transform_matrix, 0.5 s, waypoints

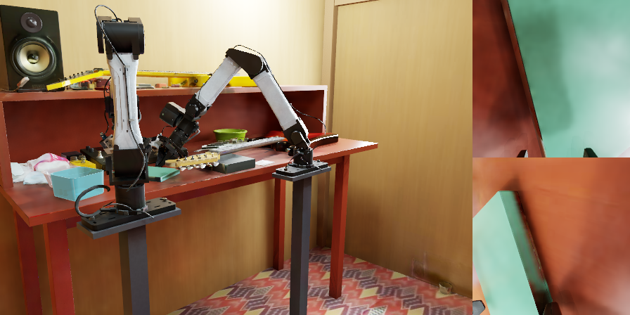R 362 16 17, 10 67 -74, 4 -74 -67, 0. L 290 126 38, 33 -40 -85, 25 -84 49, 42. Camera -748 692 312, 71 -67 -21, -68 -73 0
right matrix: 0.995 0.039 0.096 0.362 -0.035 -0.743 0.668 0.016 0.098 -0.668 -0.738 0.017; gripper: 0.000
left matrix: 0.912 0.247 0.327 0.290 0.371 -0.837 -0.403 0.126 0.174 0.489 -0.855 0.038; gripper: 0.042

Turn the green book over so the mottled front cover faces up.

right matrix: 0.995 0.062 0.078 0.359 -0.008 -0.728 0.686 0.024 0.099 -0.683 -0.724 0.021
left matrix: 0.907 0.203 0.369 0.308 0.370 -0.802 -0.468 0.103 0.201 0.561 -0.803 0.038; gripper: 0.041
